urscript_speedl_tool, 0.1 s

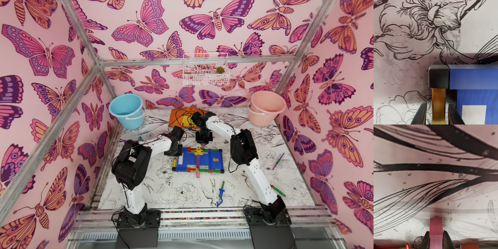R 90 850 527, 0 100 -1, 100 0 -5, 11. L -87 845 461, 2 96 28, 100 0 -5, 22. Camera 872, -1 78 63, 100 2 0

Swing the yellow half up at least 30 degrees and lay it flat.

speedl(in_tool([0.000, 0.000, 0.000, 0.00, 0.00, 0.00]), a=5) # right
rq_move(255) # right
speedl(in_tool([-0.003, 0.000, 0.009, 0.00, 0.00, 0.00]), a=5) # left
rq_move(194) # left
